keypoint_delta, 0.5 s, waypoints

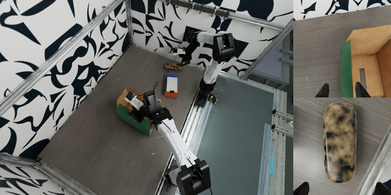R 278 860 837, -33 94 2, 4 -1 100, 90. L -78 715 333, -69 64 34, 53 12 84, 39. Camera 944, 0 87 50, 100 0 0

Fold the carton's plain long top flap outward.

R500500500500500495500500504 L498552508505506499500503492
